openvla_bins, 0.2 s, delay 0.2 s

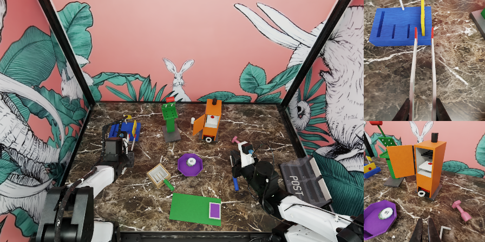R 211 134 835, -37 -55 75, 93 -28 25, 8. L -250 154 920, 0 -5 100, 100 5 0, 32. Camera 887, 2 -64 -77

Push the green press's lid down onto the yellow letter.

128 128 128 128 128 128 23 128 125 138 128 127 127 81
